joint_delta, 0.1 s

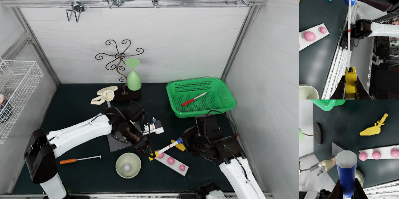R joints 17 47 55 -60 -12 77, 203 -208 217, 52 36 -78, -65 -42 -63, 18. L joints -51 101 86 -54 52 -5, 142 -77 203, -48 -66 -58, -60 -23 76, 15. Camera -140 -65 878, 65 0 -76, -1 -100 0

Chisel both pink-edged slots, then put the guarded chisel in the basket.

R475523514497464445482 L500497496502504501485
